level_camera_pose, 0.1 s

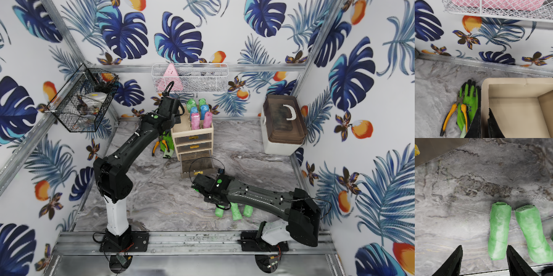R 39 785 283, 1 96 29, 98 4 -19, 54. L -190 612 637, -15 57 81, 98 1 18, 8. Camera 886, 0 78 62, 100 0 0
R510696321501596529598504481054 L452653409485557581598501518008

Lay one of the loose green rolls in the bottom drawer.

R515696317504598520597501477053 L452653409484557581598501518000
